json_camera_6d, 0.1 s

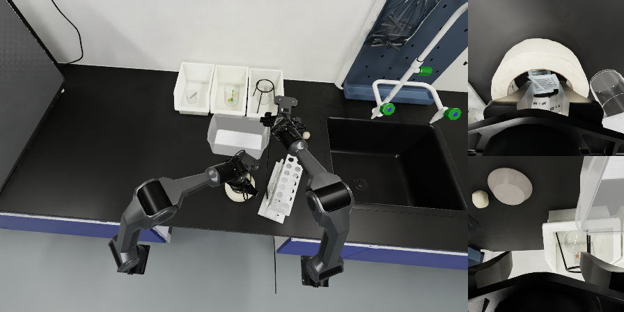R 186 -142 970, 15 -26 95, -97 -20 10, 82. L 15 110 955, 10 28 96, -82 -52 24, 31. Camera 922, 2 -50 -87
{"right": {"position": [0.186, -0.142, 0.970], "rotation": [-0.166, 0.943, 0.288, -0.974, -0.202, 0.101], "gripper": 0.082}, "left": {"position": [0.015, 0.110, 0.955], "rotation": [-0.560, 0.810, -0.177, -0.823, -0.517, 0.238], "gripper": 0.031}}

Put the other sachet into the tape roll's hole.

{"right": {"position": [0.186, -0.141, 0.970], "rotation": [-0.167, 0.943, 0.289, -0.974, -0.204, 0.100], "gripper": 0.083}, "left": {"position": [0.026, 0.103, 0.952], "rotation": [-0.551, 0.819, -0.162, -0.824, -0.502, 0.264], "gripper": 0.027}}
